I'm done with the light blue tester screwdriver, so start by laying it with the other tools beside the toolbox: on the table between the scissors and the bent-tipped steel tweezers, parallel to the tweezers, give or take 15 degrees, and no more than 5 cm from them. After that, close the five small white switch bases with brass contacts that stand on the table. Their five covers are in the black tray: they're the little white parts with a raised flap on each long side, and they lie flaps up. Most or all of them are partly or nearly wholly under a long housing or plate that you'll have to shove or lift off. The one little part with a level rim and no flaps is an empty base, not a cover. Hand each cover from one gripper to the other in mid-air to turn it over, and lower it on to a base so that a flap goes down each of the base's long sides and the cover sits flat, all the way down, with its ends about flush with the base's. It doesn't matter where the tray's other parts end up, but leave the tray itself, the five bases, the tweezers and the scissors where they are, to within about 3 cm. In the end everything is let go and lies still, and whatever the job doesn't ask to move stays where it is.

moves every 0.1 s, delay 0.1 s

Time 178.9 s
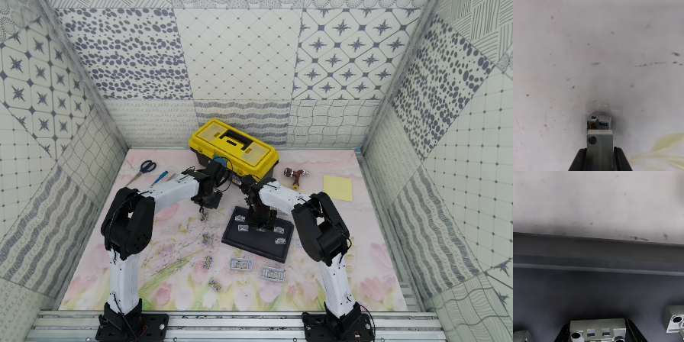C550 R503717360500600498598499478035 L450712386489594532595520474020

L497503501
L497503501
L497502501
L498501501
hold
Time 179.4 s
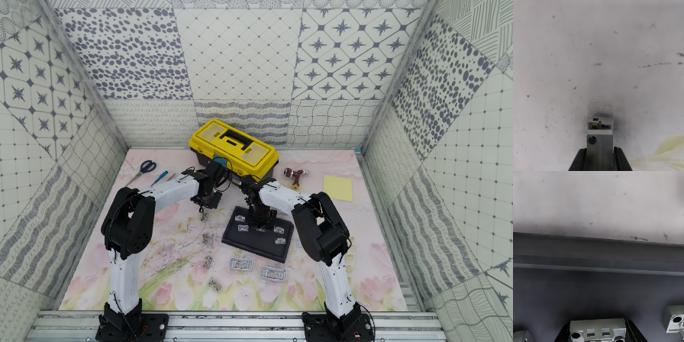C550 R503717360500600498598499478035 L450713387488594532595520475020

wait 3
L501501500
L502502500
L502503500
L501503500
L501502500
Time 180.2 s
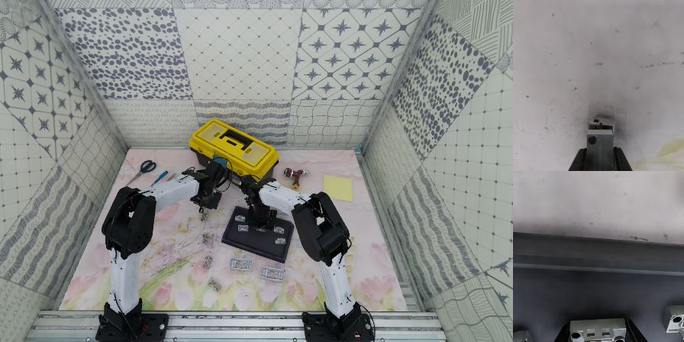C550 R503717360500600498598499478035 L449714387488594532594521474020

L501503500
L500503500
L499504501
L498504500
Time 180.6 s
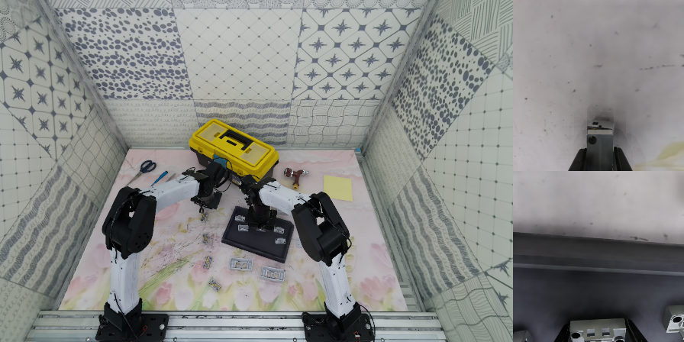C550 R503717360500600498598499478035 L450714387488594532595520475020

L498504501
L501504502501501495490
L504504503502501491490
L504505501502501487490
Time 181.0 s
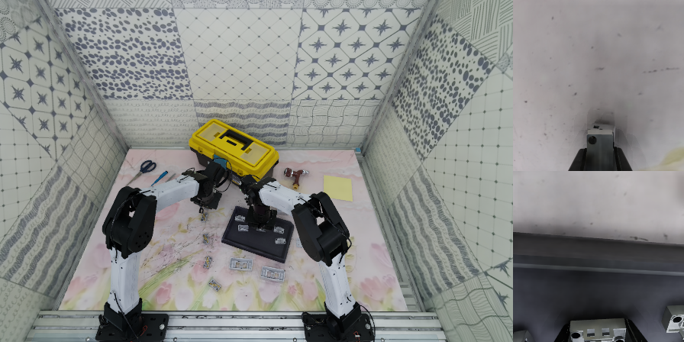C550 R503717360500600498598499478035 L449715388490594533595519474020

L504505501503501484490
L503506500503501482490
L503507500503502482490
L502507499502502486490
